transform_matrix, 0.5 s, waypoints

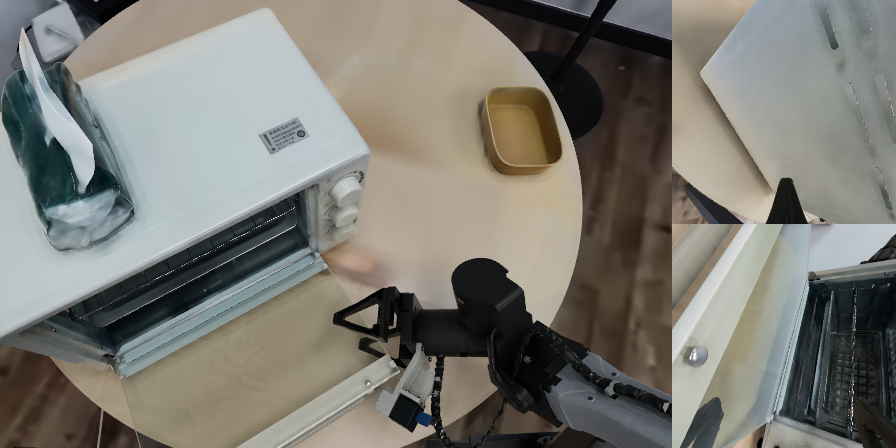R 175 -47 105, 12 91 -40, 20 37 91, 93. L 239 420 165, 52 -65 -55, -11 -69 71, 0. Camera 58 -3 730, 40 -4 -92, -5 -100 2
right matrix: -0.973 0.198 0.116 0.175 0.184 0.373 0.909 -0.047 0.137 0.906 -0.400 0.105; gripper: 0.093
left matrix: 0.845 -0.112 0.523 0.239 0.311 -0.694 -0.649 0.420 0.436 0.711 -0.552 0.165; gripper: 0.000

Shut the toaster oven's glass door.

right matrix: -0.992 0.076 0.104 0.176 0.122 0.291 0.949 -0.041 0.042 0.954 -0.298 0.143
left matrix: 0.862 -0.167 0.478 0.241 0.346 -0.496 -0.797 0.402 0.370 0.852 -0.370 0.093
